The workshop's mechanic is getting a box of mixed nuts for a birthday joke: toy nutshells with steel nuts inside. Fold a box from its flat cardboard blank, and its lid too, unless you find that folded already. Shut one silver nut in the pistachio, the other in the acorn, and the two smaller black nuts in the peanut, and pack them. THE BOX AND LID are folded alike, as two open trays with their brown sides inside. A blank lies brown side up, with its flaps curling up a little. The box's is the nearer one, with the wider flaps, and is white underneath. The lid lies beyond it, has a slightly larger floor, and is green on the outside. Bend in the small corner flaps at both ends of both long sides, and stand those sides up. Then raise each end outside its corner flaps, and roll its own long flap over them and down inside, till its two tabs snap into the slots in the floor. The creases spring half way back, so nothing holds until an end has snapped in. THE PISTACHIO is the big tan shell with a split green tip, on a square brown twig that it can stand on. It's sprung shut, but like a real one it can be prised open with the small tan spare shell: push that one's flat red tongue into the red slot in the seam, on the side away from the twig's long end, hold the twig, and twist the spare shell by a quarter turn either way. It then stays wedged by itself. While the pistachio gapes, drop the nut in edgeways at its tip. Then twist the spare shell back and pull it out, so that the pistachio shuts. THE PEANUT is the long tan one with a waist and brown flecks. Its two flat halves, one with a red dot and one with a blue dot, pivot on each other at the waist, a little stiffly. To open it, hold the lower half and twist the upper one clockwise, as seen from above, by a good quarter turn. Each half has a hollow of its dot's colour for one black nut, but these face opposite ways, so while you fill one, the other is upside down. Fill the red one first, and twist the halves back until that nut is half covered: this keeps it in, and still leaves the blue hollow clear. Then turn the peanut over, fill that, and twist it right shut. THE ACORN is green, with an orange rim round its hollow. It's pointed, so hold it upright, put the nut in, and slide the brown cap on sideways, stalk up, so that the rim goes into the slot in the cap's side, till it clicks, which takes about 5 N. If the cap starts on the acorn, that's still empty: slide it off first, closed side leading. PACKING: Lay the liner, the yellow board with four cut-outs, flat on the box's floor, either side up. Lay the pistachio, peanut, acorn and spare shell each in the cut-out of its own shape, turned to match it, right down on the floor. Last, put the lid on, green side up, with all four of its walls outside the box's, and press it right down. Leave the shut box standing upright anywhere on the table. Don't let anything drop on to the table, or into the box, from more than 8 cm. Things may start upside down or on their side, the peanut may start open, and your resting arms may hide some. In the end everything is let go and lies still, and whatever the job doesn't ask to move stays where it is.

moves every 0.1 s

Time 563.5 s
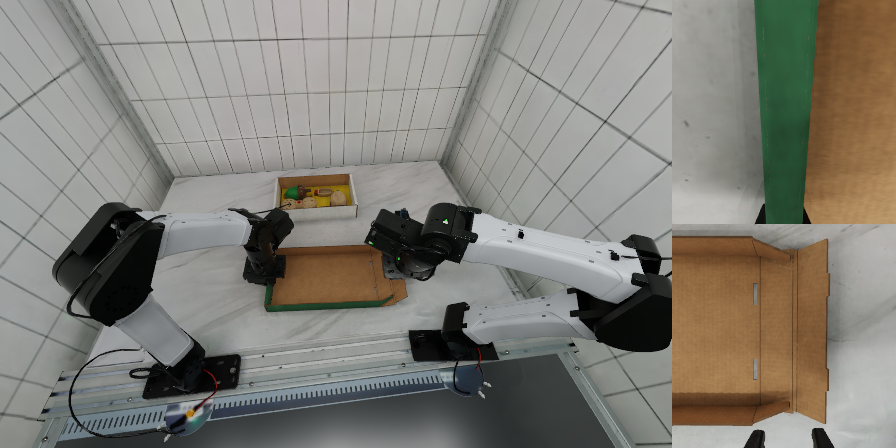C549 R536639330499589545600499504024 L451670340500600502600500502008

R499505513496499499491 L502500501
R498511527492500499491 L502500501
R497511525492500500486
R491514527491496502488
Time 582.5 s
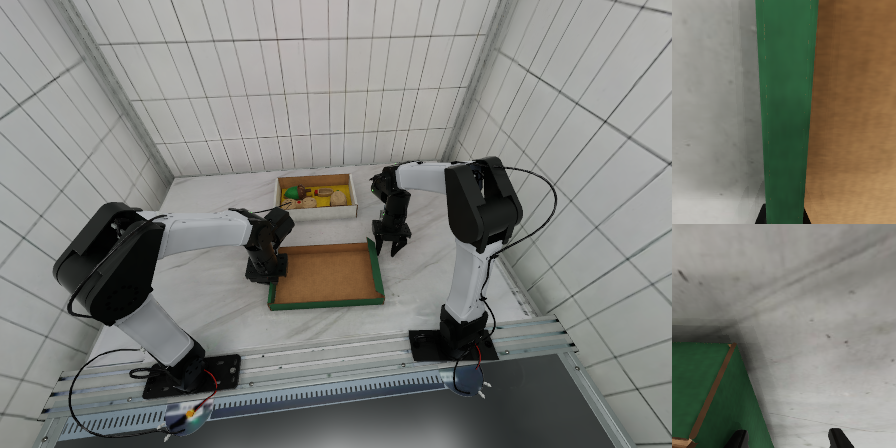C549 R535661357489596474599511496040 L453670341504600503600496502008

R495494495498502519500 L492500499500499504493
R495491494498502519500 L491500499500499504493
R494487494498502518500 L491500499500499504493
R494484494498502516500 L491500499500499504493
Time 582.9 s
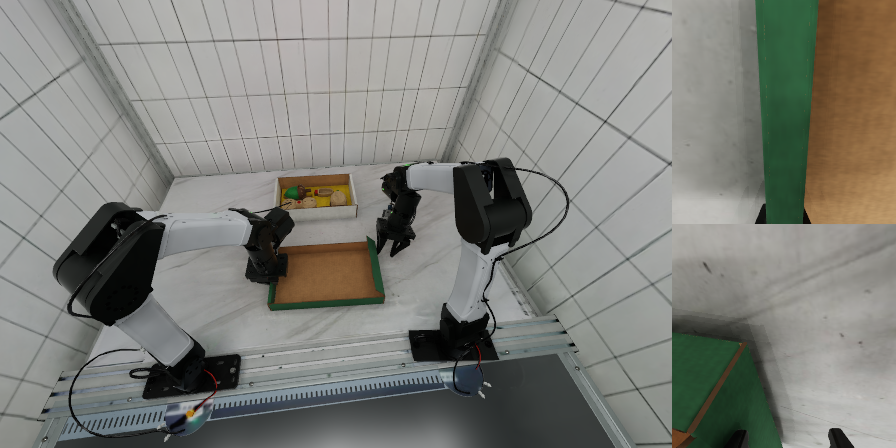C549 R535660357474593474597525493040 L453670341504600503600496502008

R494483493498502515500 L491500499500499504493
R493482492498502515500 L491500499500499504493
R494486491497502512500 L492500499500499504493
R495490490497501508500 L492500498500499504493
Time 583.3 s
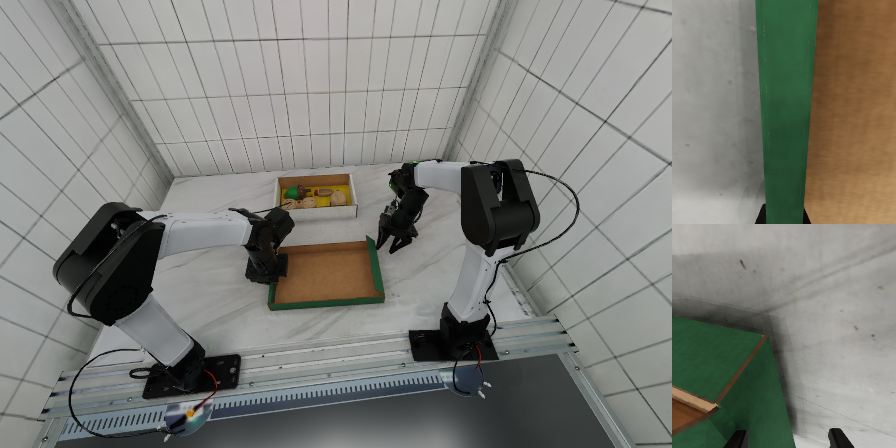C549 R534657358464590476593535491040 L453670341504600503600496502008

R496493489496500506500 L492500498500499504493
R497494489497500505500 L492500499500499504493
R497494489497500504500 L492500499500499504493
R499495489497500503500 L492500498500499504493
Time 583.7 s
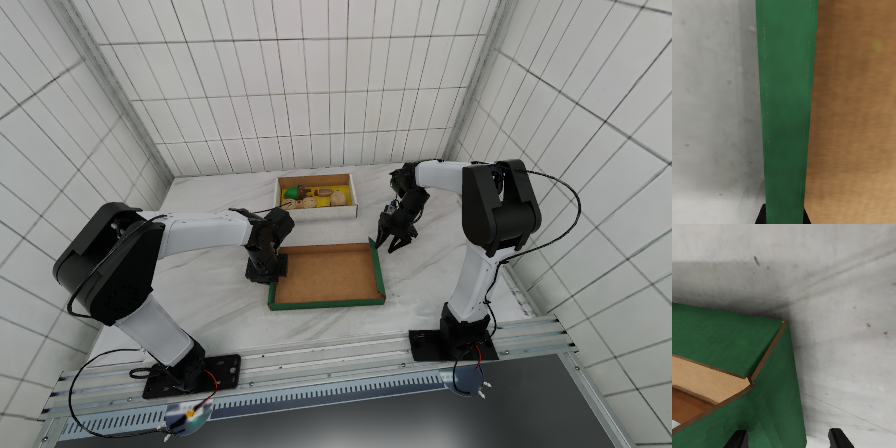C549 R533656358461589476592538490040 L453670341504600503600496502008

R501497490497500502500 L492500498500499504493
R501498490496500501500 L492500498500499504493
R502498490496499501500 L492500499500499504493
R502498490497499501500 L492500498500499504493
R502498490497500501500 L492500498500499504493
R502498490496500501500 L492500498500499504493
R502498490496500501500 L492500498500499504493
R502498490496500501500 L492500498499499504493
R502498490496500501500 L493500498499499503493
R502498490496500501500 L493500498499499503493
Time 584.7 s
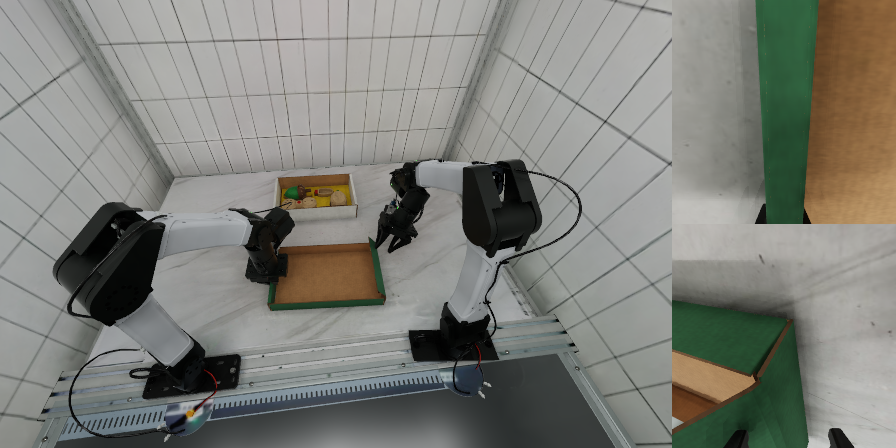C549 R533655358460589476592538490040 L453670341504600503600496502008

R502499490497500501500 L493500498500499503493
R502499491 L493500498499498503493
R502499494 L493500498499498503493
R502499496 L493500498499498503493
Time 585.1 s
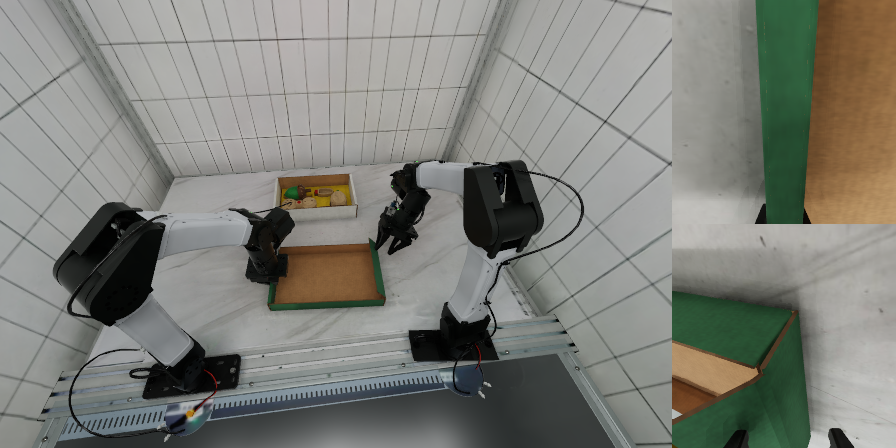C549 R533655356459588474591540490040 L453670341504600503600496501008

R502500497 L493500498499498503493
R502500497 L493500498499498503493
R502500497 L493500498499498503493
R502500497 L493500498499498503493
R502500497 L493500499500498503493
R502500498 L494500500500498503493
L494500500500498503493
L494500500500498503493
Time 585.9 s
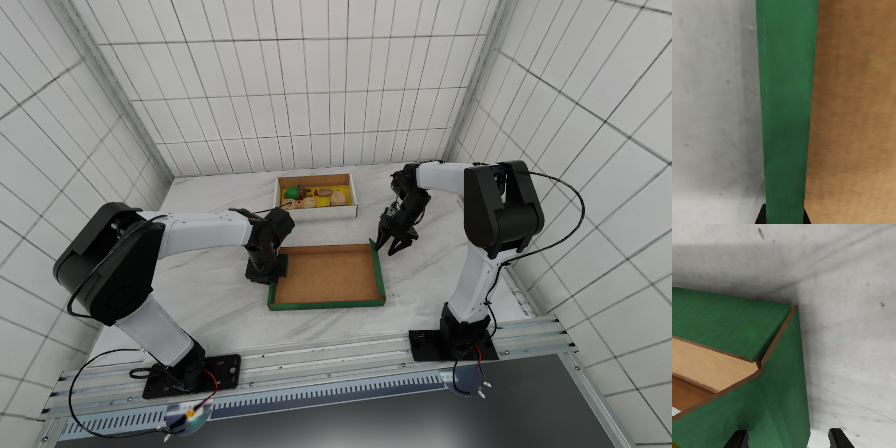C549 R533655356459587473591539490040 L453670341503600503600497501008

L494500500500498503493
L494500500500498503493
L494500500500498502493
L495500500
L495500499
L496500499
L495500499
L495500499
L495500499
L495500499
L496500499
L496500499
L497500499
L497500499
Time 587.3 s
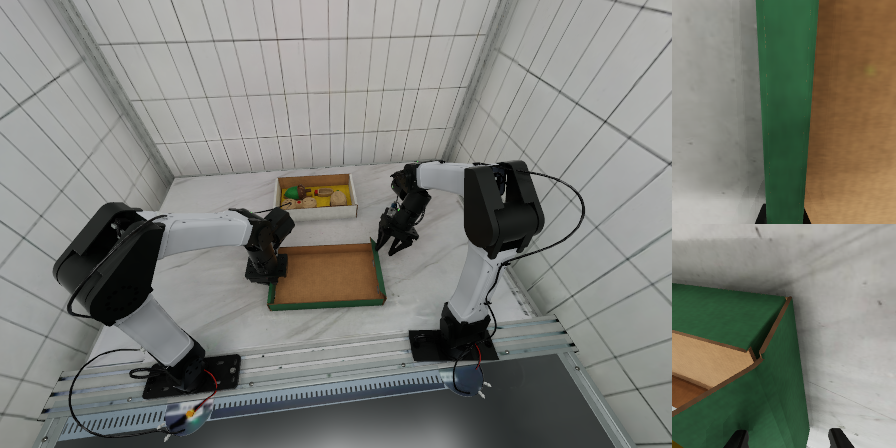C549 R533655356460587473591539490040 L453670340503600503600497502008

L497500499
R495501500 L497500499
R490502500 L497500499
R486503500 L497500499
R483505501 L498500499
R481506501
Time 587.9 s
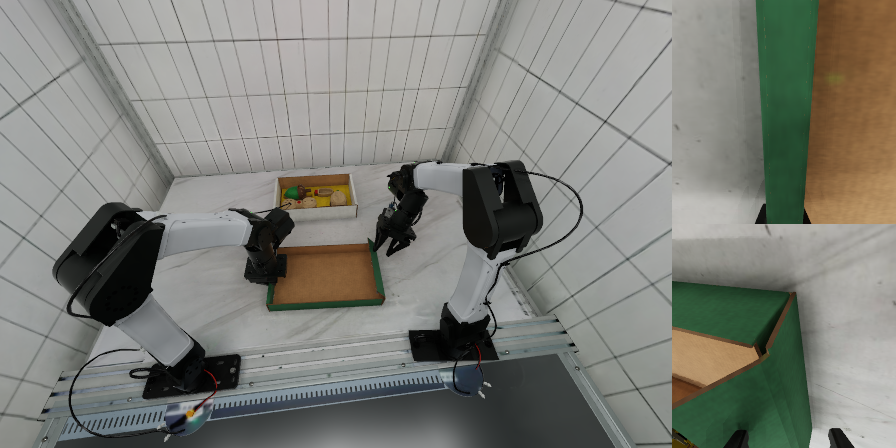C549 R531655355460588473592538490040 L452670340501600503600499503008

R481508502
R484511502500500499500
R486514503499500497500
R489516503499498493500
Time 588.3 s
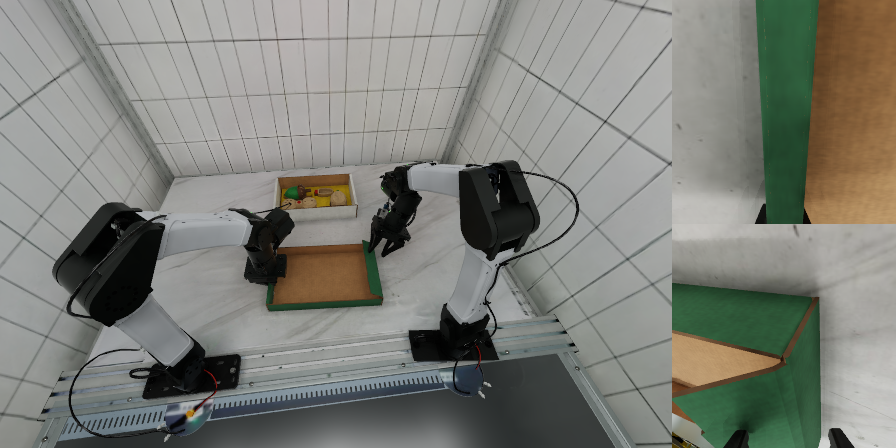C549 R528656355462589474593537491040 L452670340501600503600499503008

R492517504499498489500
R494516505500497486500
R497515506501496484500
R498515506500496483500
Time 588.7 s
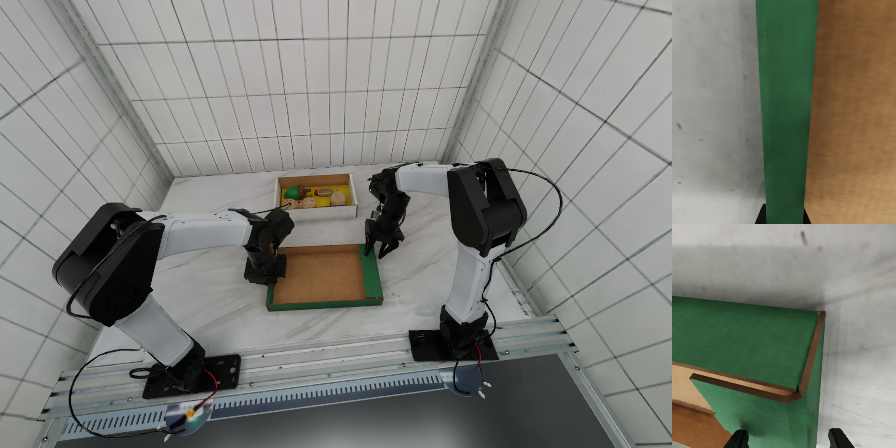C549 R526659355474592472596526497040 L452670340501600503600499503008

R500515505500496482500
R501516505500497481500
R502516504501497481500
R503516504500498484500
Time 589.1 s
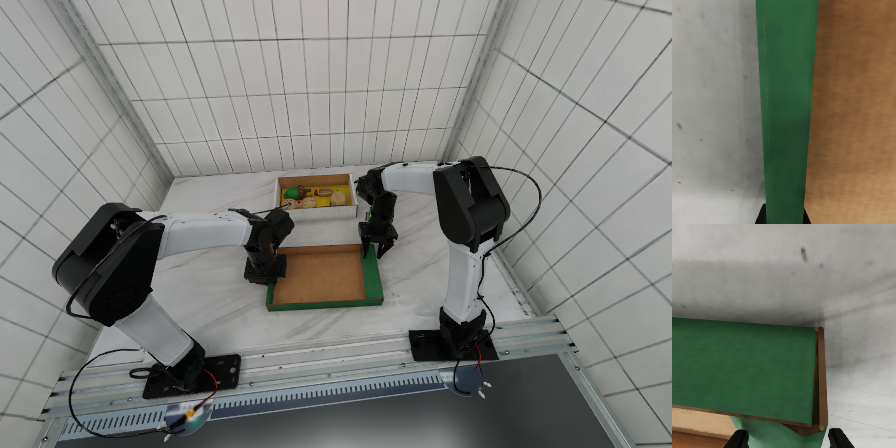C549 R525661355489595472599512502040 L452670340501600503600499503008

R504517504500499486500
R504516503500500489500
R504513503500500491500
R502510503500500494500
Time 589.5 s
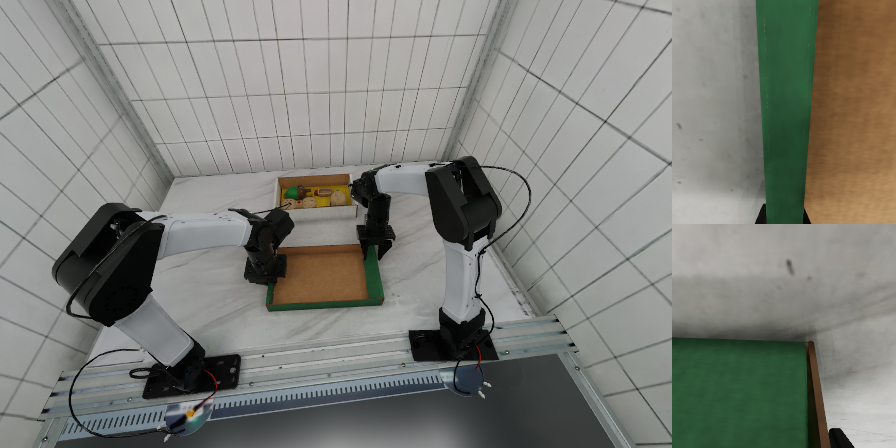C549 R526663355496596472600505503040 L452670340501600503600499503008

R502509503500500495500
R501509503500500495500
R501509503500500495500
R501509503500500495500
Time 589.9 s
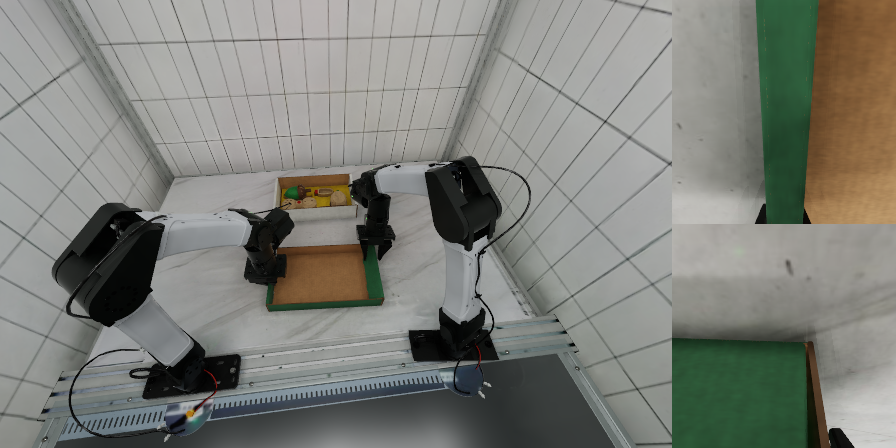C549 R526663355497596472600504503040 L452670340501600503600499503008

R501509503500500496500
R501509503500500496500
R501508503500500497500
R500506503
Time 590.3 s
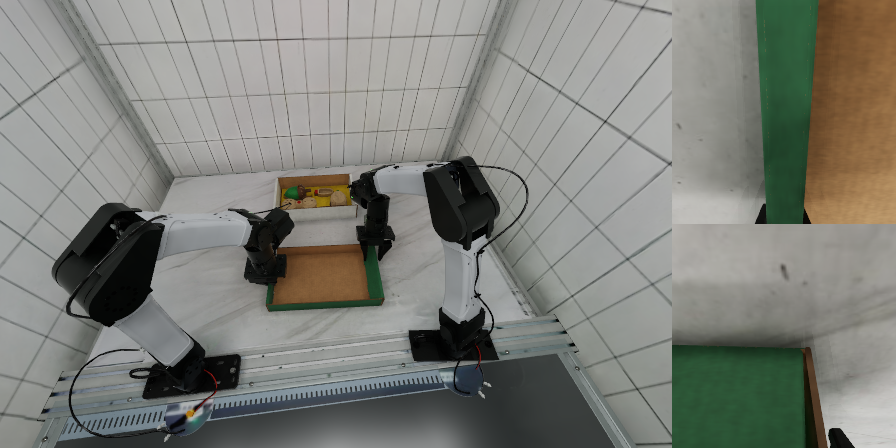C549 R526664355498596472600503503040 L452670340501600503600499503008

R500506503
R500506503
R500506503
R500505503
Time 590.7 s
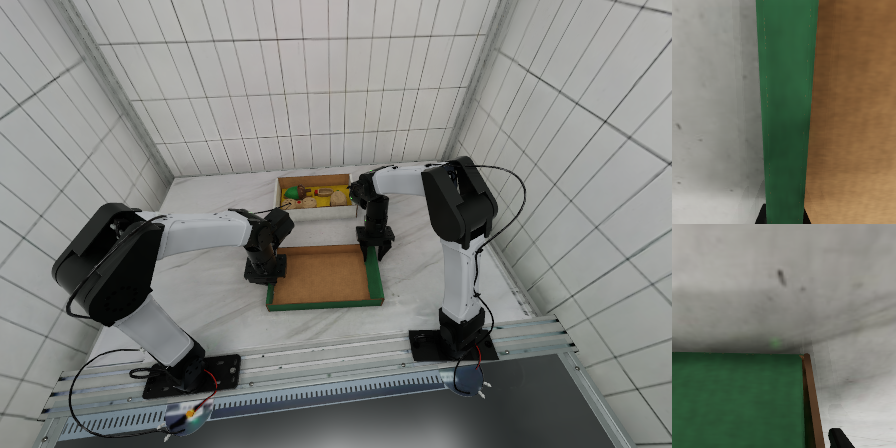C549 R526665355499596471600502504040 L452670340501600503600499502008

R500503503
R499501503
R499501502
R499500502
R499500502
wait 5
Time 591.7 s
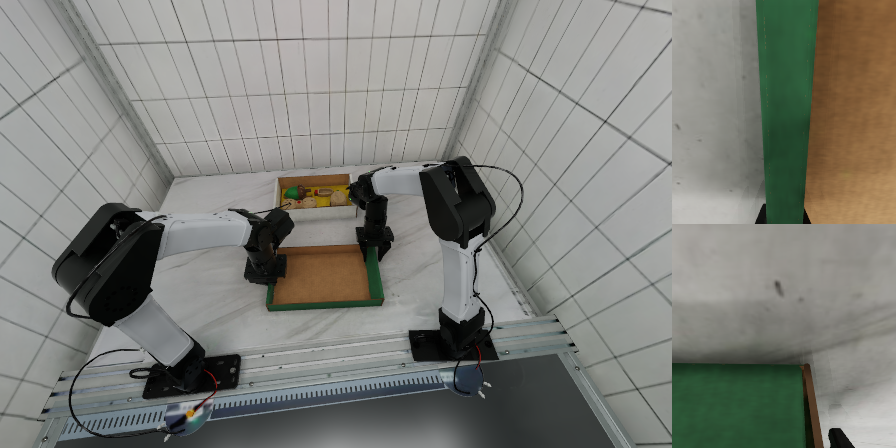C549 R526666356500596472600501504040 L452670340501600503600499502008

R499500501500500500460
R500500501500500500460
R501499499499501500480
R497498498499501502493
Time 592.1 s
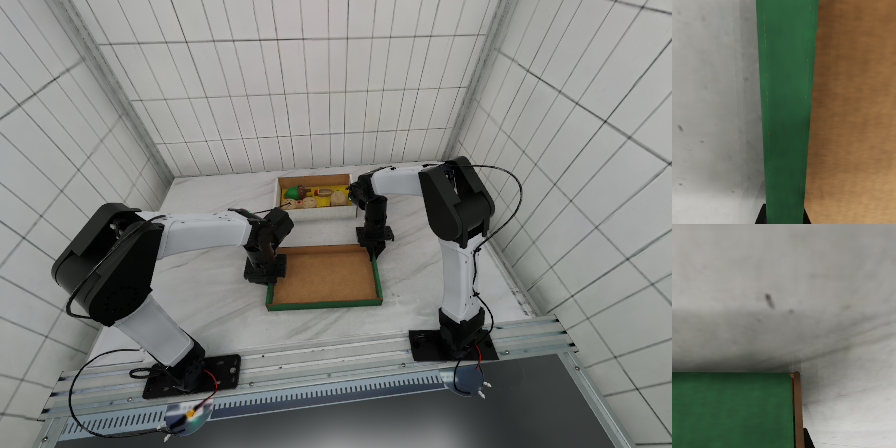C549 R527666356502596473600499504008 L452670340501600503600499502008

R497498498499501502493
R497498498499501502493
R499497498
R501497498
R500496498
R500496498
R499497497
R499497497
R499497497
R499497497
R499496497
R499497497
R500497498
R500497498
R500497498
R500497498
R500497498
R500497498 L500500500500500500522
R500497498 L500500500500500500522
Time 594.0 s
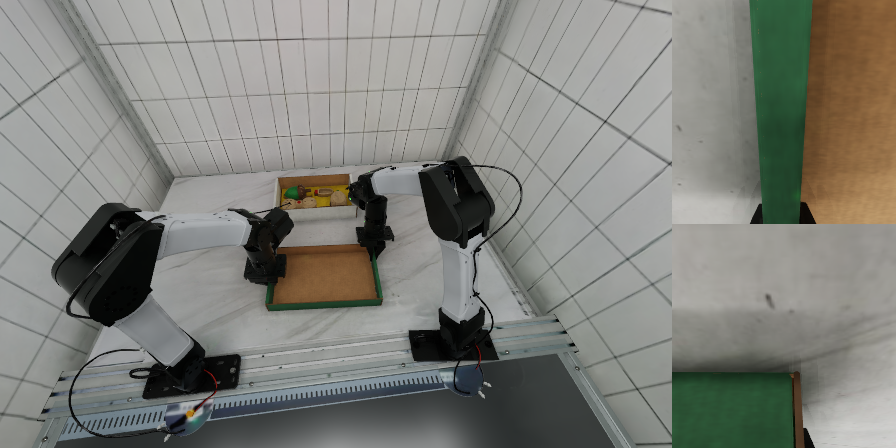C549 R527666356502596473600499504008 L452670340502600503600498502020

R500497498 L500500500500500501517
R500497498
R500497498
R500497498
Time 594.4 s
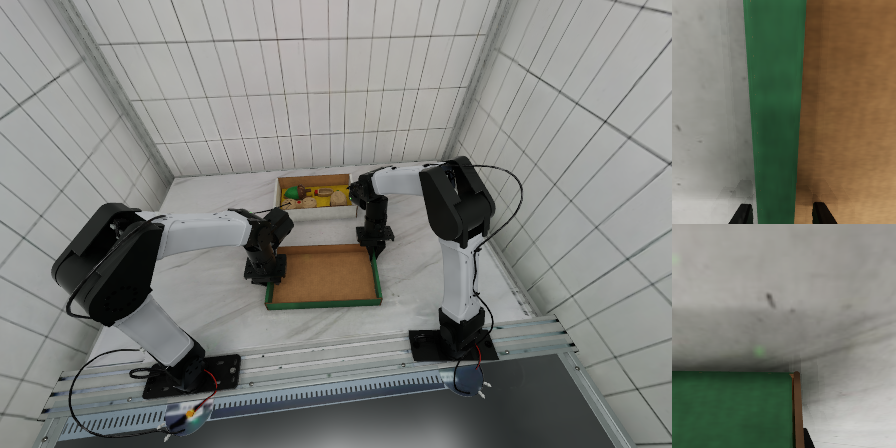C549 R526666356501596473600500504008 L452670340502600503600498502029

R501498498
R501499498
R501500498 L499488500
R501500498 L499475500
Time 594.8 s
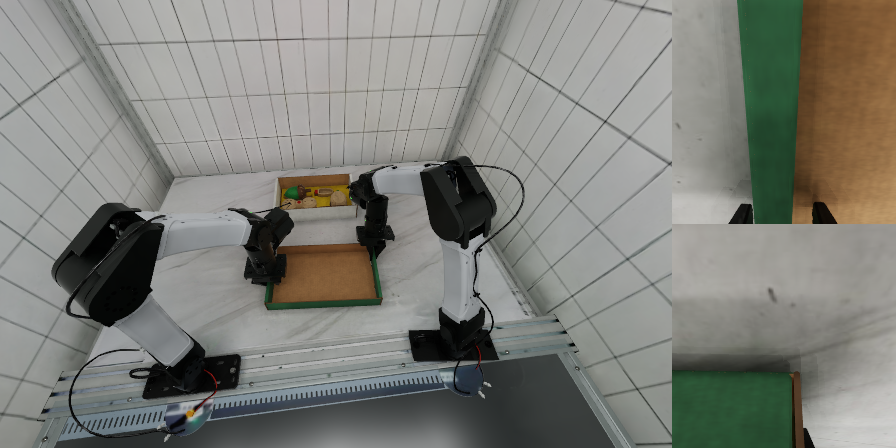C549 R526665356501596473600500504008 L452669340501600502600499502029

R501500498 L497467500499497500500
L495464499498493499500
L488472497492483497500
L483482495487473495500
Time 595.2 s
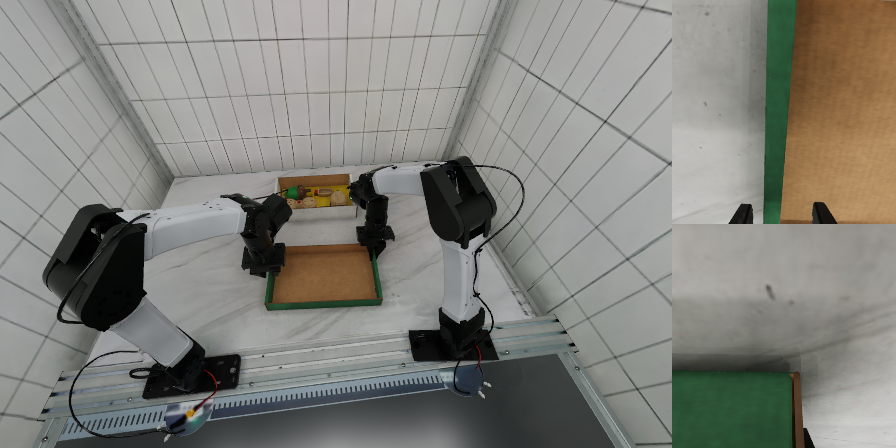C549 R527665356501596473600500504008 L451660342503600502599496511029

L481488494483466493500
L483491492481464493500
L487491492480463492500
L489490493480463491500
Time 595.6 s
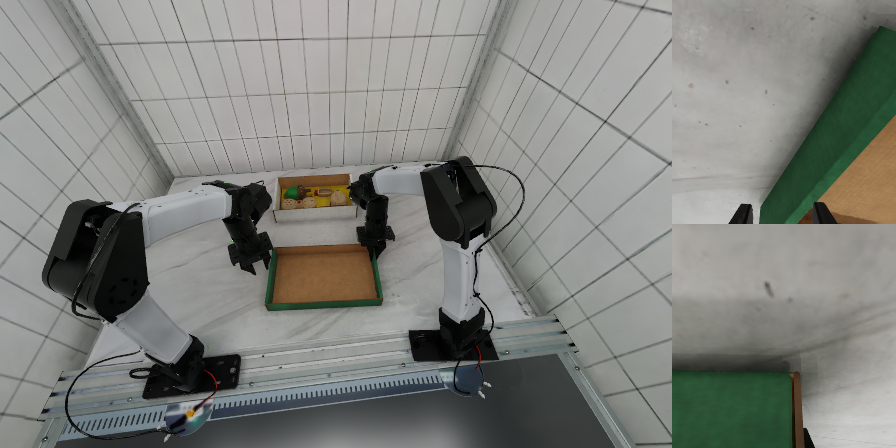C549 R527665356501596472600500504008 L445657342512599490588494546029

L490488494480462491500
L491486494479462491500
R497491510504500500493 L491485495479462490500
R495481520508499501493 L492484495478462490500
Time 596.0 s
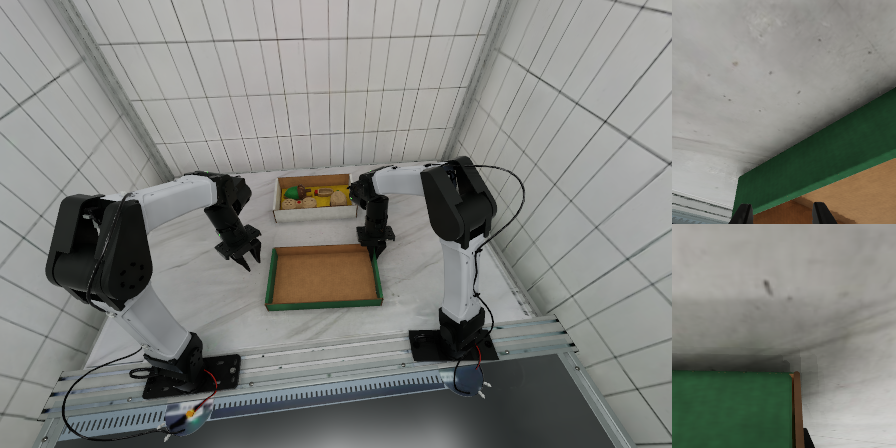C549 R527665356501596473600500504008 L441654343526595482564497577029

R493473531513498501493 L492483495477462490500
R492468539518498501493 L493482495477462489500
R495469540520498500493 L493481496477463489500
R497472541522498500493 L493480496477464489500
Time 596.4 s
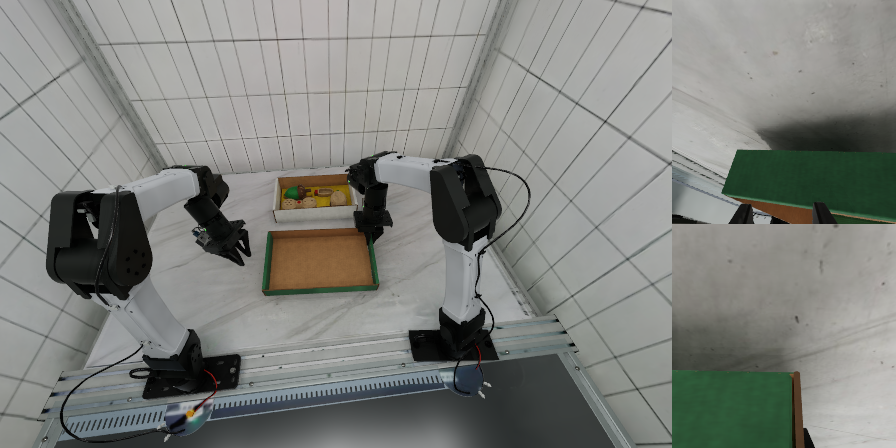C549 R524657365499599487600502506008 L437650344541589480531508595029

R497473541524498500493 L495480498480467488500
R496473544526498500493 L496480498482470487500
R494471545530498501493 L501485498485475489500
R492468546532498502493 L506490498486479490500
